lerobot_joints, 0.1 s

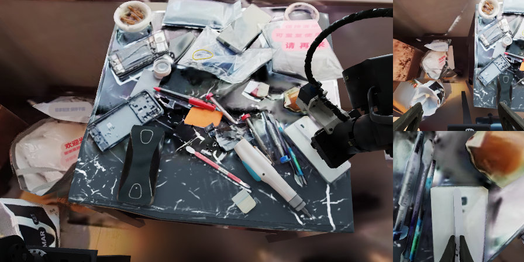R joints 16 86 41 -30 -6 -20, 267 -215 22, 24 17 -96, 60 -80 0, 8. L joints 13 77 97 -84 6 11, 275 356 303, 46 0 -89, 1 -100 1, 93. Camera 51 2 555, 40 6 -92, 6 -100 -3
{"right_j1.pos": 16.4, "right_j2.pos": 85.7, "right_j3.pos": 41.3, "right_j4.pos": -29.7, "right_j5.pos": -5.6, "right_j6.pos": -19.7, "right_grip.pos": 8, "left_j1.pos": 13.1, "left_j2.pos": 76.9, "left_j3.pos": 97.4, "left_j4.pos": -83.6, "left_j5.pos": 6.2, "left_j6.pos": 11.1, "left_grip.pos": 100}

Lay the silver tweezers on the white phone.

{"right_j1.pos": 16.4, "right_j2.pos": 87.3, "right_j3.pos": 39.6, "right_j4.pos": -28.0, "right_j5.pos": -5.4, "right_j6.pos": -19.7, "right_grip.pos": 3, "left_j1.pos": 13.1, "left_j2.pos": 76.9, "left_j3.pos": 97.4, "left_j4.pos": -83.6, "left_j5.pos": 6.2, "left_j6.pos": 11.1, "left_grip.pos": 100}
